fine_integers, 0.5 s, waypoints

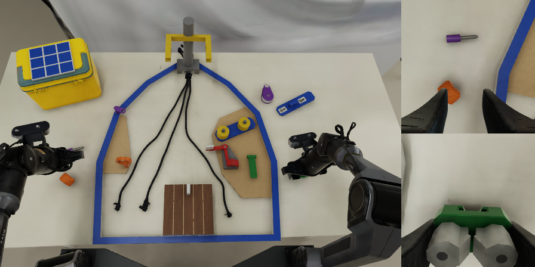R 260 -347 25, -2 0 -100, 17 -99 -1, 60. L 261 352 151, 35 7 -93, 21 -98 0, 30. Camera 9 14 857, 42 -5 -90, -2 -100 5
26003,-34731,2541,-31245,-2641,357,5978,26136,35223,15069,-30355,-3255,-5678,3020

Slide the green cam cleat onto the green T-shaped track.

25054,-26646,6071,-31388,-1223,261,4926,26132,35209,15053,-30355,-3285,-5669,3030
